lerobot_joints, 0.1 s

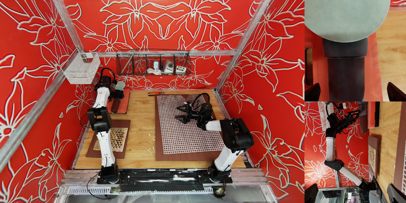R joints 7 102 42 54 -74 89, 349 -104 175, 17 98 -4, -9 -2 -100, 95. L joints 8 133 126 -55 11 10, 560 356 123, 48 -13 -87, -10 -99 9, 93. Camera -136 63 872, 65 1 -76, 0 -100 -1
{"right_j1.pos": 6.5, "right_j2.pos": 101.7, "right_j3.pos": 41.9, "right_j4.pos": 53.9, "right_j5.pos": -74.3, "right_j6.pos": 89.0, "right_grip.pos": 98, "left_j1.pos": 8.3, "left_j2.pos": 133.0, "left_j3.pos": 126.1, "left_j4.pos": -55.3, "left_j5.pos": 10.9, "left_j6.pos": 10.3, "left_grip.pos": 97}

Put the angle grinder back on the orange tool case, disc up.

{"right_j1.pos": 6.5, "right_j2.pos": 101.7, "right_j3.pos": 41.9, "right_j4.pos": 53.9, "right_j5.pos": -74.3, "right_j6.pos": 89.0, "right_grip.pos": 97, "left_j1.pos": 8.6, "left_j2.pos": 125.9, "left_j3.pos": 126.3, "left_j4.pos": -63.7, "left_j5.pos": 10.3, "left_j6.pos": 10.1, "left_grip.pos": 98}
